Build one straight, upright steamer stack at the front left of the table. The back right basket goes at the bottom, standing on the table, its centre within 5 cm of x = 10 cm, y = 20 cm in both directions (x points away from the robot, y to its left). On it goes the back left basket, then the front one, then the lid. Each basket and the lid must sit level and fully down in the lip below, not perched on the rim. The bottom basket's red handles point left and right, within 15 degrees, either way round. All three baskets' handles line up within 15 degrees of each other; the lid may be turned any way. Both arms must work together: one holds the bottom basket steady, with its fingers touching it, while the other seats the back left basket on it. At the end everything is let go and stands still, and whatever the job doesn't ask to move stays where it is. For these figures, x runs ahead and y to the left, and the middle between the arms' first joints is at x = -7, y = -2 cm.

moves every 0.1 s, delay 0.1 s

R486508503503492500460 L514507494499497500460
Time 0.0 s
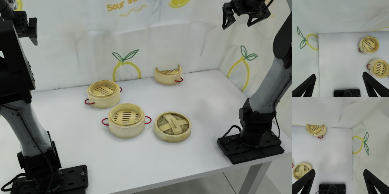C538 R576578448489589545597499525095 L404577405488588546597501523095

R472516507505485501460 L528513489498494499460
R455532516506475502471 L543526485495490497470
R444539527507469503490 L547531484494485496491
R438543534509466504495 L547538485491481496495
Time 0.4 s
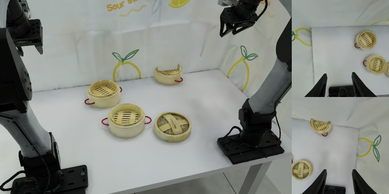C538 R568587448483590541592500540048 L416584402491591540597500523049

R435543538510465505500 L546542488490477495500
R434542538511464506500 L545546490488475495500
R433539538511463507500 L546549491487474496500
R431537536512463508500 L547549491488474496500
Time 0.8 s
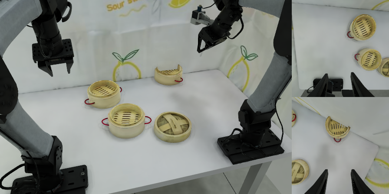C538 R547607456465588532570502572046 L437600397492597523593499536047

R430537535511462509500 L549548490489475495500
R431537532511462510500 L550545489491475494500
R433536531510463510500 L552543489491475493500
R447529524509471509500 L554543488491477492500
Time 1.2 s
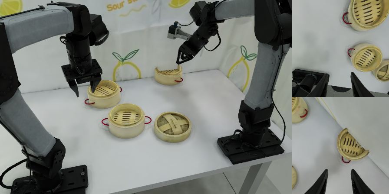C538 R530622463453586520544503590046 L452614394492599510587502549047

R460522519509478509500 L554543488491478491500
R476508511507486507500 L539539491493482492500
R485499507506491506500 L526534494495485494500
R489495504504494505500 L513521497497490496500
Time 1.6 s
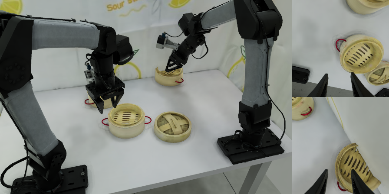C538 R520632468446583514526501596046 L467628391498600501579501562047

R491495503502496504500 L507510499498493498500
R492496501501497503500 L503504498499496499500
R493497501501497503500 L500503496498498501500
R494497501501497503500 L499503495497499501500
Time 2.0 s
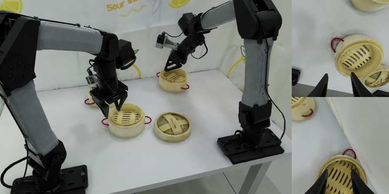C538 R519631468444581514524499597046 L470631392502600502574497567047

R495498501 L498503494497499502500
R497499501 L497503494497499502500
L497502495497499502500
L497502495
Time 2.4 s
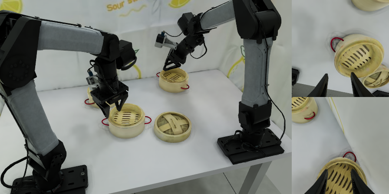C538 R517631468441580514522499598046 L470631392502600501574498568047

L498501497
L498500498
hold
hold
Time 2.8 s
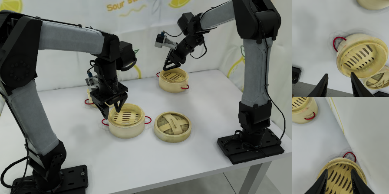C538 R517631468441580514522499598046 L469632391500600499573501568047

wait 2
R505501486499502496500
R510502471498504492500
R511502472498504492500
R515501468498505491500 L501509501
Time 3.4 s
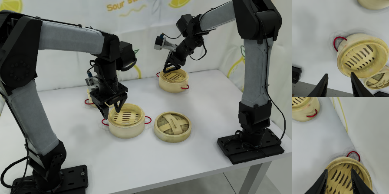C538 R517632464444582512521500598046 L469632391500600499573501568047

R517502471498507491500 L502517501501501499500
R518505473497507492500 L502517502
R514512482498506494500 L504516505
R511515491499505496500 L506513507503501498500
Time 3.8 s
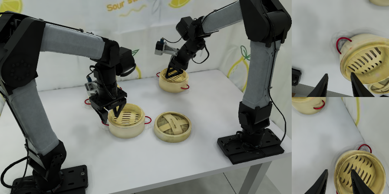C538 R520633456449585512523500597046 L468636389499600497573503568047

R509519495500504496500 L505513507502501498500
R507514498500503497500 L505510506
R505512500501503498500 L505508506
R505514499500503498500 L504507505
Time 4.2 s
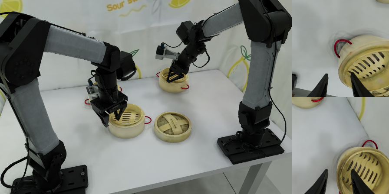C538 R521636455451586513524500597046 L469639390500600497573502568047

R506517497499503498500 L503508504
R507518497499503497500 L503508504
R506517498499503498500 L503508504
R506516498499503498500 L503508504
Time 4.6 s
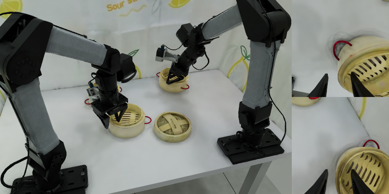C538 R521639455450586513525499597046 L469642390500600498573501568047

R506514498499502498500 L503506504
R506511497499502498500 L503504504
R506509497499502498500 L503502504
R507508497499502497500 L502501503
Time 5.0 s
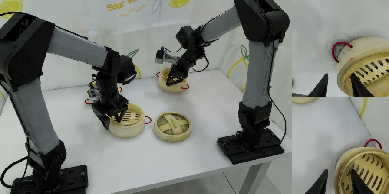C538 R521641455450586514525499597046 L469643390500600498573501568047

R507508496498502497500 L502501503
R507508496498502497500 L502501502
R506507496498502498500 L501501501
R505505497498502498500
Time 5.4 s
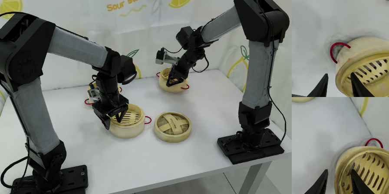C538 R521642455451586514525499597046 L470643391501600499574500568047

R503502499
hold
hold
hold
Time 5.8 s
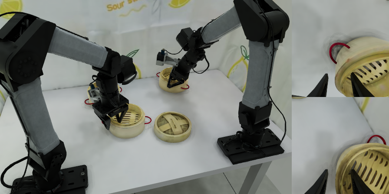C538 R522643454452587514526499596046 L470643391501600499574500567047

hold
R500500499500500500460 L500500500500500500460
R500499500500500500460 L500500500500500500460
R500499500500500500476 L500500500500500500476
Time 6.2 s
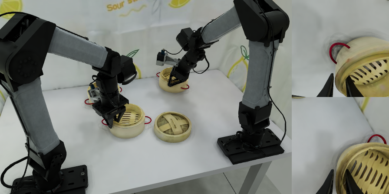C538 R522643454453587513527500596020 L470643391501600499574500567019

R500500500500500500485 L500500500500500500487
R500500500500500500485 L500500500500500500487
R500500500500500500485 L500500500500500500487
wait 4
R496481499503499502490 L499482504504499498490
R493461498507498504490 L498465508508499495490
R489446492508497505490 L490449510510499493490
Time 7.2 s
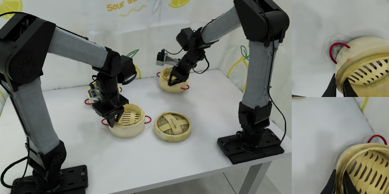C538 R523643454453587513527500596015 L470643391501600499574500567014

R484432491511495506490 L484437514512499492490
R475430484511492507490 L465443515510497495490
R471436476509489506490 L449454511506497498490
R462454462505485504490 L432473507501497502490
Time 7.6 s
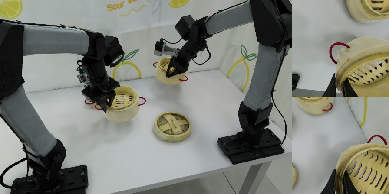C538 R518627448449584515521495598015 L462628395507599510571488570014

R455467453503482502490 L425484506499498503490
R448483447500479501490 L423492507497499503490
R445492447499479500490 L423496510496501503490
R443494449499479500490 L424496512497502503490
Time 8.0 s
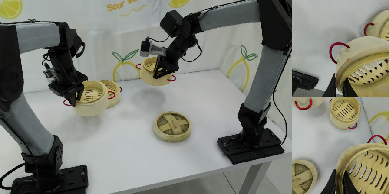C538 R503621431447585503499495600015 L436625396503600506562494578014

R442495449499479500490 L424495513497503503490
R442491449500479501490 L426495513499503503490
R441487449501478502490 L428496514500503504490
R441487448501478502490 L442508510499503504490
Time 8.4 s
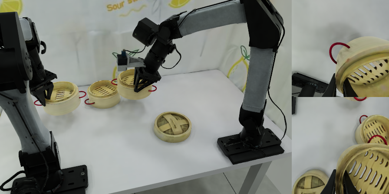C538 R486622411451586487473499596015 L412626398503600500557499582014

R442489447500478502490 L455518507499503503490
R445493447500478502490 L470524506500503503490
R448496448499478501490 L479525507502503503490
R457504455499480501490 L484525507502502503490
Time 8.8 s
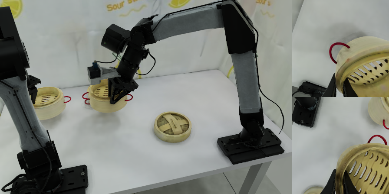C538 R467622393457587476452500588015 L399633398503600496557502582014

R464511462499482502490 L486525507502501503490
R478519473499487501490 L486521507503500504490
R483521481499490502490 L488517507503500504490
R486521487499492503490 L489509506503500504490
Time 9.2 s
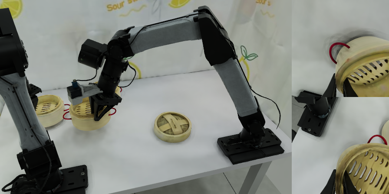C538 R458629381465588469439503579015 L397641398503600495559502581014

R485520490499493505490 L490505506503499503490
R484520490499494506490 L491502505502499503490
R485522490499494506490 L493501503
R487519490499494505490 L494501502
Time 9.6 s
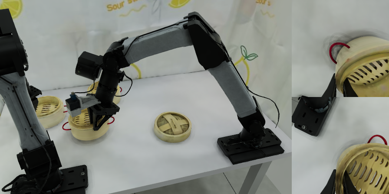C538 R456638380467589468436504577015 L396643399502600497559501581014

R487515491499494505490 L494501501
R489507493499495506490 L494501501
R491505494499496505490 L494501501
R494504494499496504490 L495501500
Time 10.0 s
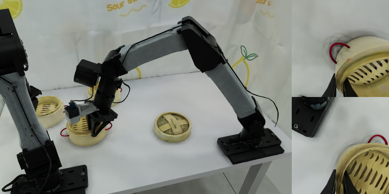C538 R454642378467589467435503576015 L396643399501600497559501581014

R495503494498497503490 L496500500
R496503494498497503490 L496500500
R497502494498497502490 L497500500
R497502494498497502490 L497500500
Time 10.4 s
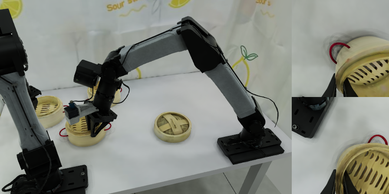C538 R454643378466588467434502575015 L396643400501600498559502581014

R497502494498497502490
R497502494499497502490
R498502495
R500502497
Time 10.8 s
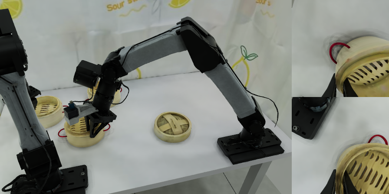C538 R453643378465587466433502574015 L395644399500600497559502581014

R500502498
hold
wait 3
R499494500499500501540 L499495502502500501533
R497486500500500503540 L498489504504500502533
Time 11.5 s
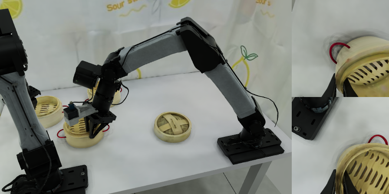C538 R453643377465587466432501574020 L395644400500600497559502581017

R494459501501500509536 L495469509510500505525
R491433504503501515509 L495450514515501507500
R494418508502503519500 L504436519518499508500
R496407510501504522500 L515432519518497507500
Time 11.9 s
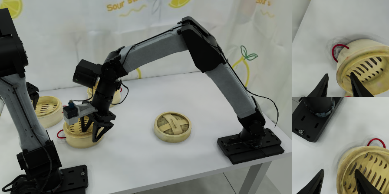C538 R452639376462585464431500573061 L393637401495600503558500582046

R504425515496506522500 L545459520508492501500
R510451520492508519500 L571486523500489494500
R514475526489510516500 L585500525496484491500
R511482528488512516500 L585502524495479490500
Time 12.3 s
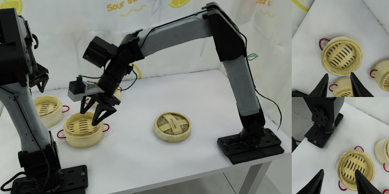C538 R455623377447575460433493574061 L405626410491599511556496583046

R506477524488511519500 L581497524496476492500
R503468522489511522500 L580494524497474492500
R500463522491510524500 L579494522497475493500
R499462523491510524500 L577497518496475492500
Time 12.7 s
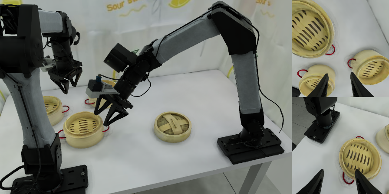C538 R462629383438565456441499581061 L431627421495600506542497591046

R499464522492510523500 L561506509495479493500
R499466522493510522500 L545514502495482494500
R499468522494510521500 L526512494495488495500
R499468522495510521500 L514504495497492495500
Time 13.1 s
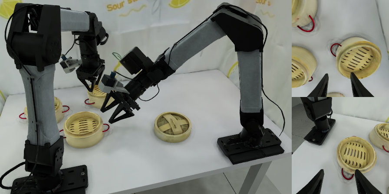C538 R466629386427552455448501585061 L448631427497600501527499596046

R498478522495510519500 L511497496499496495500
R498488521495509516500 L510496496500498496500
R494501518497508514500 L510496496500499496500
R491516516499507510500 L510496496500500496500
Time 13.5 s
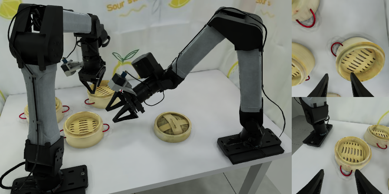C538 R468631389419540456453502588061 L449632427498600500521500598046

R488523512500506508500 L508496496500500496500
R485520511501505507500 L506496497
R482511510502505508500 L504496497
R481505509503505508500 L502496497
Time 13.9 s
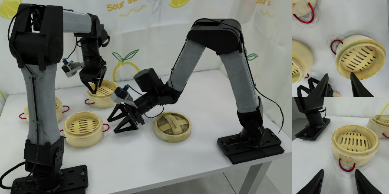C538 R468645390418538456455505589061 L451632426501600500520500598046

R481497509503505508500 L501496498
R481492510503505507500 L500496498
R482486513503506506500 L499498498
R484485514503506505500 L499499498
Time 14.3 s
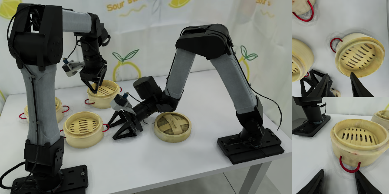C538 R466650388418535455454504589061 L451631426502600501521499598046

R486486514503506504500 L499501498
R487487514502506504500
R488487514502506504500
R488488513502506503500
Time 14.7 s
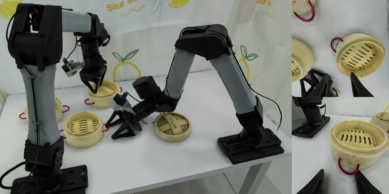C538 R465649389417535456454503589061 L451631426502600500521499598046

R490489512502505503500
R493492509501504502500
R497494505
R499496502
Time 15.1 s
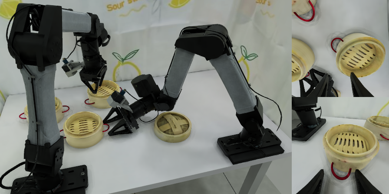C538 R463647391415533460458501591061 L451631426502600500521499598046

R499496501
R500496500
R500497500
R500497499
R500497499
R500497499
R500497500
R500497500
R500497499
R500498499
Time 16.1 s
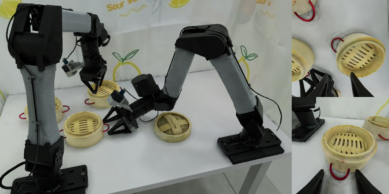C538 R462647392414533461458501591061 L451631426502600500521500598046

hold
hold
hold
L499510501
L499518501
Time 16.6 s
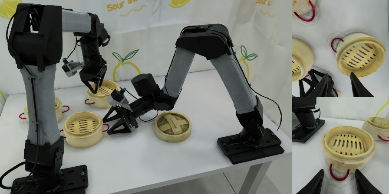C538 R462646392414533461458500591061 L451631426502600500521500598046

L500518502
L501517506
L501516508
L501517507
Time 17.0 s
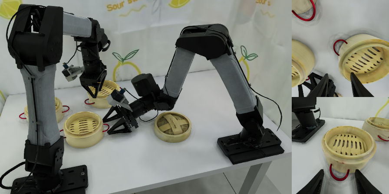C538 R462646392414533461458500591061 L451635424501600499521501598046

L501515506
L501514507
L501515506
L501517505
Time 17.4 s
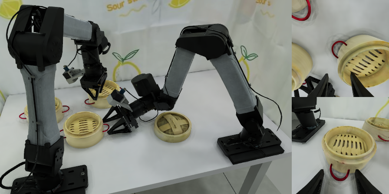C538 R462646392414533460458500591061 L451638425502600500521499598046

L500518505
L500518505
L500516504
L500514503
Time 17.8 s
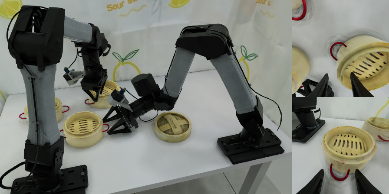C538 R462646392414533460458500591061 L451640425502600501521498598046

L500512503
L500511503
L500511503
L500509502
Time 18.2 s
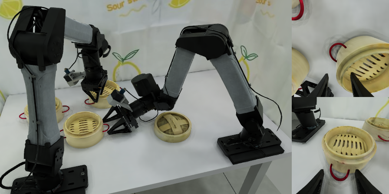C538 R462646392414533460458500591061 L451641425502600501521499598046

L500505502
L500501502
hold
hold
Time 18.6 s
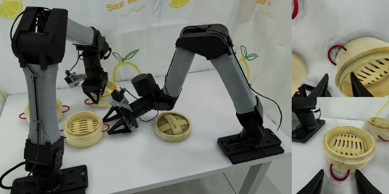C538 R462646392414533460458500591061 L451643426501600500521499598046

hold
R500501500500500500495 L500500500500500501460
R499501501500500500495 L500500500500500501460
R499500501500500500495 L500500500500500501476
R499501500500500500495 L500499500500500500488
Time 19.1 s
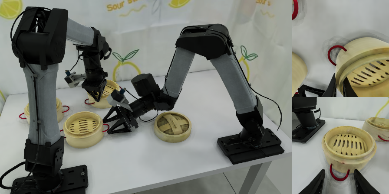C538 R462646392414533460458500591057 L451643426501600500521500598014

R499500500500500500495 L500499500500500500488
R499500500500500500495 L500499500500500500488
R499501501500500500495 L501480503504500499490
R499501500500500500495 L501460506508501498490
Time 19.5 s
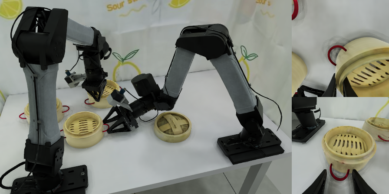C538 R462646392414533460458500591050 L451643426501600500521500598014

R499500500500500500495 L498442501510503498490
R499500500500500500495 L495429497513505497490
R499500501501500500495 L483435477509511498490
R499500501501500500495 L474449458504517500490
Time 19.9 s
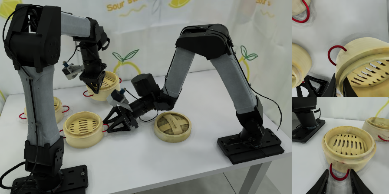C538 R462646392414533460458500591042 L451631425502600507524493597014

R499500501500500500495 L463471442498522502490
R499500501500500500495 L458488432494525503490
R499501500500500499495 L459495430493528504490
R499501500500500499495 L463496432494529504490
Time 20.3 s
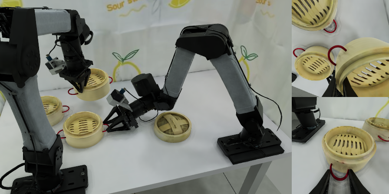C538 R462646392414533460458500591037 L440623409501600505540495591014

R500501500500500500495 L480498438497523502490
R500501501500500500509 L494502442499517501490
L504508450499510500490
L507511457499506500490
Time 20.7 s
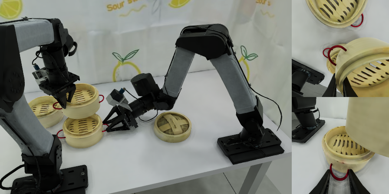C538 R462646392414533460458501591037 L434623389499600499557501582014

L507511469499503499490
L505509478
L503504489
L503501495
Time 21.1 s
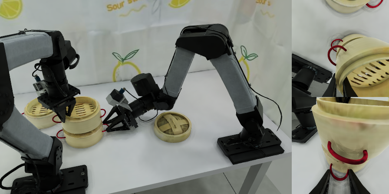C538 R462646392414533460458501591037 L436627378499600496562504579014

L502499499
L502499499
L502499499
L502499499
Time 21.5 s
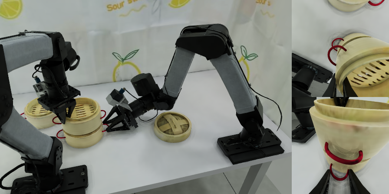C538 R462646392414533460458500591037 L436627378499600496561504579014

L502499499
L502499500
L502500501
L502500501
